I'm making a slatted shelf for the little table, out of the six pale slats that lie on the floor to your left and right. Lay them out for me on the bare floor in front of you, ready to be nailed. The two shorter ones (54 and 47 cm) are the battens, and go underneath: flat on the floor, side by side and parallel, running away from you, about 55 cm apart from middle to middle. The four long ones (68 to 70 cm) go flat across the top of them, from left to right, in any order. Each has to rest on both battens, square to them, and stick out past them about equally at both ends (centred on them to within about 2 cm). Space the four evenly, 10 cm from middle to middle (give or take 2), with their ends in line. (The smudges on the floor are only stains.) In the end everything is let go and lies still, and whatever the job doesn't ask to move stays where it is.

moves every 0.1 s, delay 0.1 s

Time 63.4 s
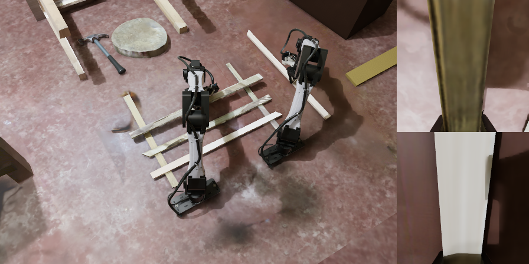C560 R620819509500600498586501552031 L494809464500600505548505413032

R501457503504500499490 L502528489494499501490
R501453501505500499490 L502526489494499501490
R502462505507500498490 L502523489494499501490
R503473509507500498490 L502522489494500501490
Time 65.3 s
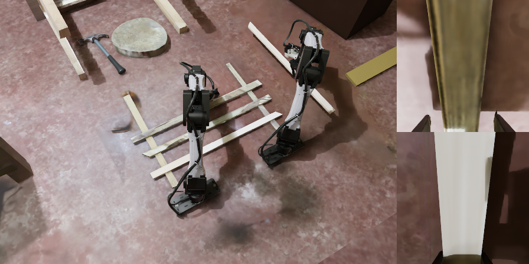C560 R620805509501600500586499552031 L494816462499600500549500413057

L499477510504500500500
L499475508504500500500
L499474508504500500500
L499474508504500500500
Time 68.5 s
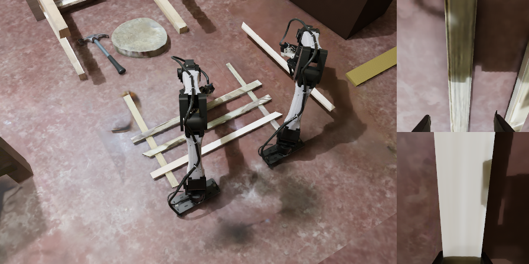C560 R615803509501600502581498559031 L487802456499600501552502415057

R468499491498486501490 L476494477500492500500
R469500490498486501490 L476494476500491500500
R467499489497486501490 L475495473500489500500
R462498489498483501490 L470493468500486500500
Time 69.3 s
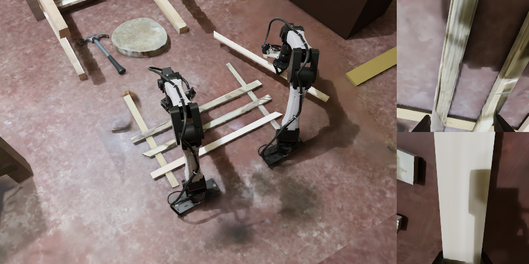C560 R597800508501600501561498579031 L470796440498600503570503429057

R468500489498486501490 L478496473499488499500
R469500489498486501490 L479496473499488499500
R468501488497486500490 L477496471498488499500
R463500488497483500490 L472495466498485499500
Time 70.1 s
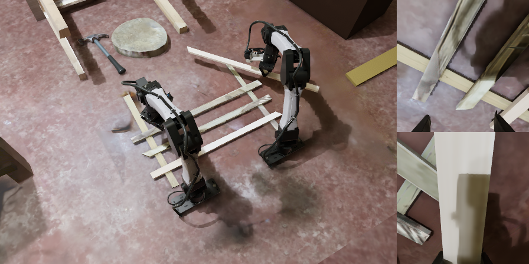C560 R579799505501600499536500593031 L451790424497600503587504451057

R468497495500486501490 L480497473499490499500
R469498496500486501490 L481497474499490499500
R468500496499485501490 L478496473499490499500
R462501495499483501490 L472493469499488499500
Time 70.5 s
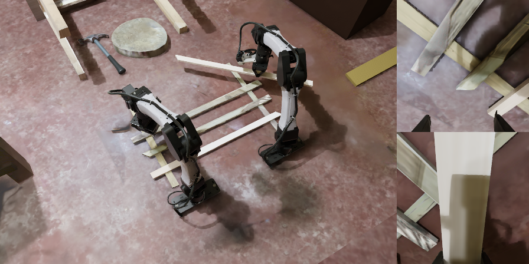C560 R568797504501600500521499598031 L442788413498600501594502467057

R468504495498486501490 L478492478500491500500
R465508494497485500490 L476490481501492501500
R461511493496483500490 L474490479501491501500
R461513493496483500490 L475492480501491501500
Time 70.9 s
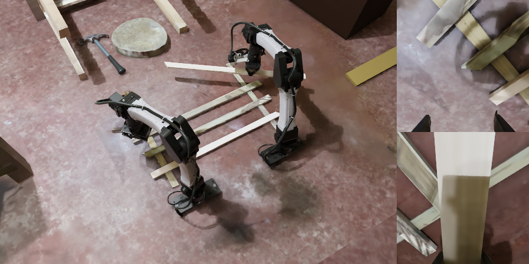C560 R559794503500600502508498600031 L436786406498600500598502478057

R458514491496481500490 L484497489500496500500
R457514492496480500490 L494501496
R460515492496482500490 L497503500
R459517491495481499490 L497504499
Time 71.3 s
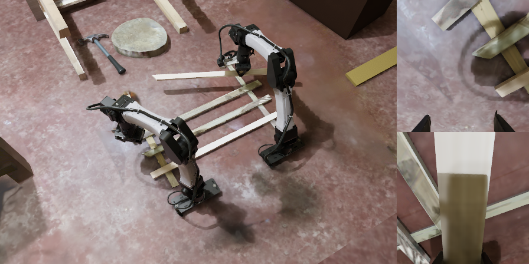C560 R545795502500600503486497599031 L431783402497600501599504484057

R457518491495480499490 L497504500
R460518492496482499490 L497504500
R459519490496481499490 L498503500
R459520490496480499490
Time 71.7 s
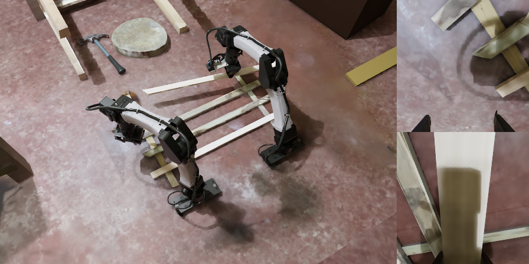C560 R534797501500600502471498596031 L431784402497600501599503484057

R462520491496481499490
R461523489495486499490
R459525489496491499490
R455526489496494499490
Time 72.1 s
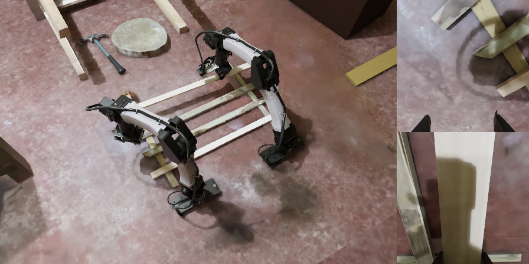C560 R523799501500600502455499590031 L430784402498600500599502483057

R456533487496497499490
R458538488496499499490
R471534489496501499490
R481534490496502499490
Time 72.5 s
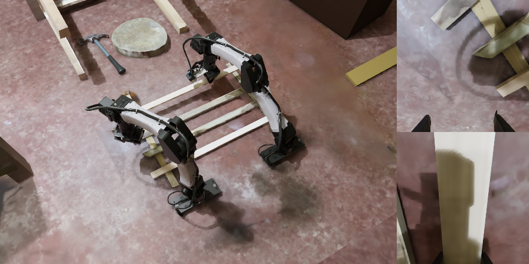C560 R510805499500600501450499587031 L431784401498600500599502483057

R487534492496502499490
R490533492496501499490
R494536488495501498490
R496534486494500497490
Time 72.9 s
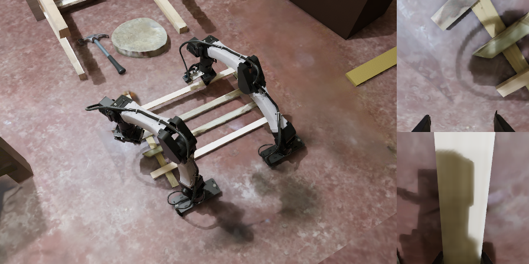C560 R506809500499600503451497587031 L431784401498600500599502483057

R498532485493500496490
R498528486494500497490
R497528486494500497490
R498525486495500497490
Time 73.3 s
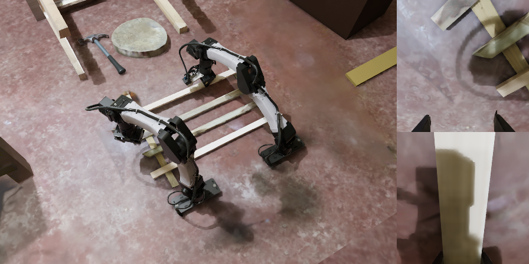C560 R506812500499600502451498587031 L431784401498600500599502483057

R498524486494500497490
R498524485494500497490
R498523486494500497490
R498523486494500497490
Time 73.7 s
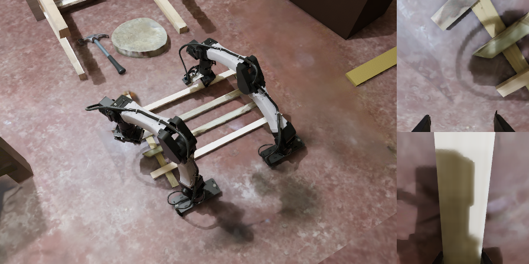C560 R506813500499600502451498587031 L431784401498600500599502483057

R499520487495500498490
R499513491496500499526
R499504496498501500526
R499501499500500500522
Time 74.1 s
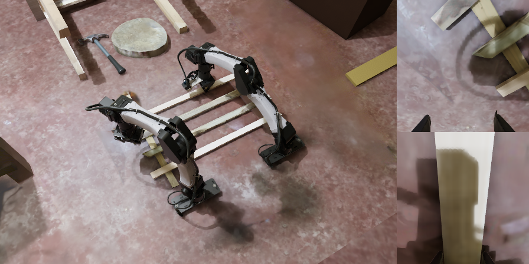C560 R506818497501600498451503587044 L431784401498600500599502483057

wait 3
R499498502501500501500
R497496504
R500481503
R501466502
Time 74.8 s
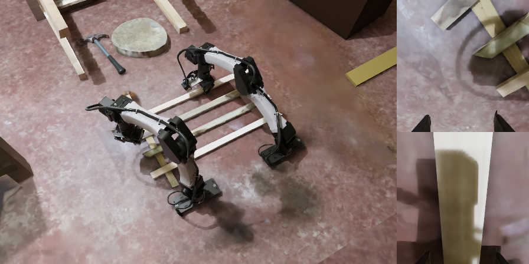C560 R506818496501600497452503587055 L431784401498600500599502483057

R499467504503500503500
R506465502504501504500
R516460496503502503500
R524450493503503503500
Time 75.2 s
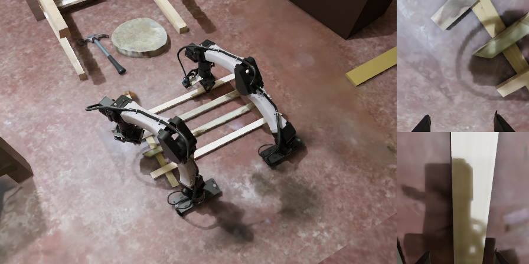C560 R508814494504600495452507587055 L431784401498600500599502483057

R528444494505504505500
R533448492505504505500
R537454491504505504500
R526467497504504503500
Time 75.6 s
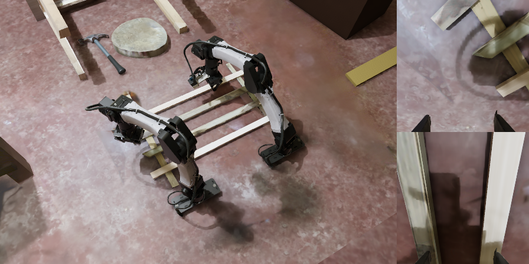C560 R516803489503600495453505588055 L431784401498600500599502483057

R525469496504503503500
R528470494503503503500
R531467493503504503500
R527466496504503504500
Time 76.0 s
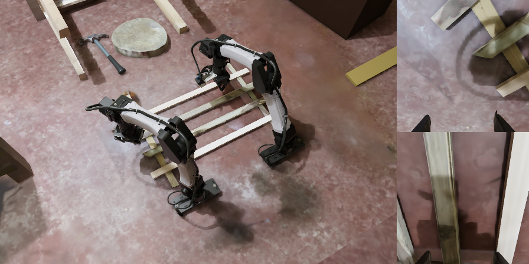C560 R525796486503600495457505590055 L431784401498600500599502483057

R522470496504502503500
R519476496503502503500
R518479496503501502500
R517480497503501502500
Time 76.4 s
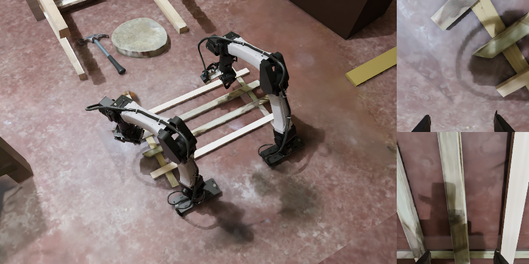C560 R529792484501600497459503591055 L431784401498600500599502483057

R516479497503501502500
R515480497503501502500
R515481498503501502500
R515481498503501502500
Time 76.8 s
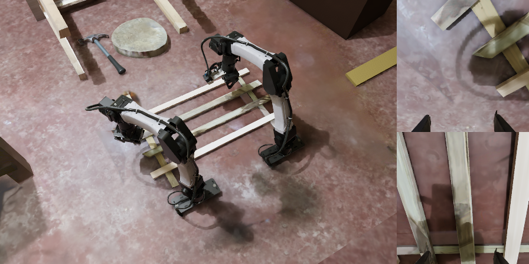C560 R532790483501600497460503592055 L431784401498600500599502483057

R514482499
R512484499
R509486500
R508486500
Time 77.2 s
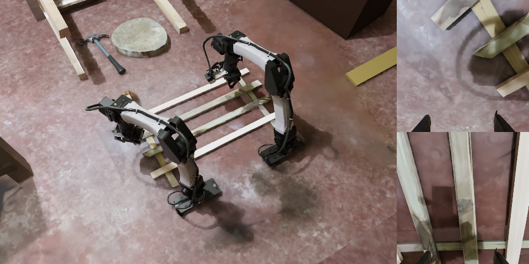C560 R533789482501600497461503592055 L431784401498600500599502483057

R508486501
R508486501
R507488501
R504493500
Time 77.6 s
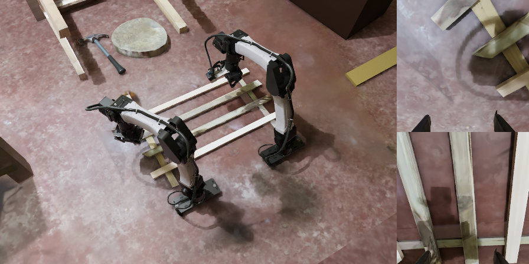C560 R534786483499600499461501592055 L431784401498600500599502483057

R502499499
R501502500
hold
hold
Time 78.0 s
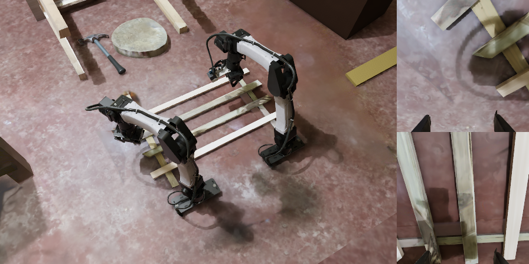C560 R535785482499600500460500592055 L431784401498600500599502483057

hold
hold
hold
hold
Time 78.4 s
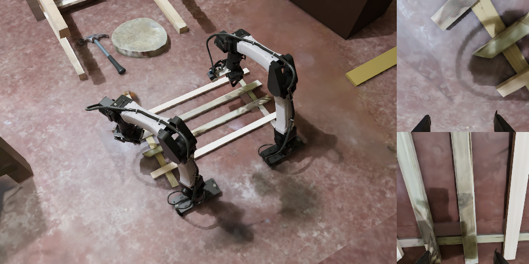C560 R535785482499600500460500592055 L431784401498600500599502483057

hold
hold
hold
hold
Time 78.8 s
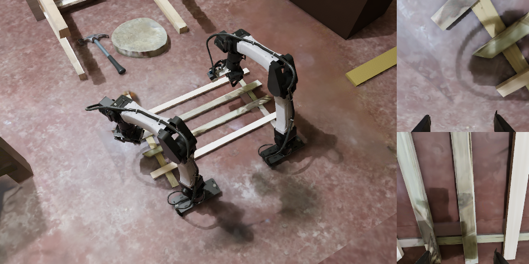C560 R535785482499600500460500592055 L431784401498600500599502483057

hold
hold
hold
hold
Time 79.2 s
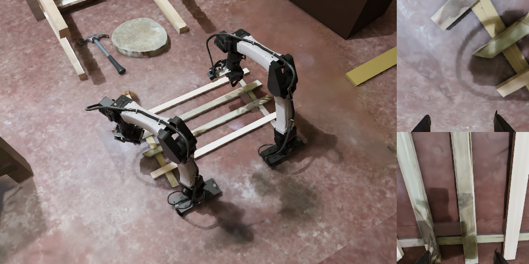C560 R535785482499600500460500592055 L431784401498600500599502483057

done
